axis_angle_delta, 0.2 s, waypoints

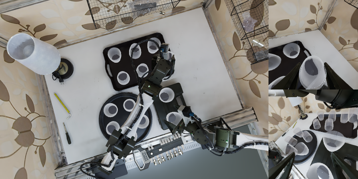R 174 -95 203, 71 56 -43, 47 -83 -30, 93. L 453 -170 200, 62 -62 -49, -55 -78 30, 61. Camera 254 64 974, 11 -3 -99, -29 -96 0

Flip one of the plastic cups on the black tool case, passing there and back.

right position: -2.3 -2.5 -4.0; rotation: -0.86 -0.38 -0.35 16.2; gripper: 9.4
left position: -0.1 -0.1 -3.5; rotation: 0.99 -0.14 -0.10 15.9; gripper: 2.0
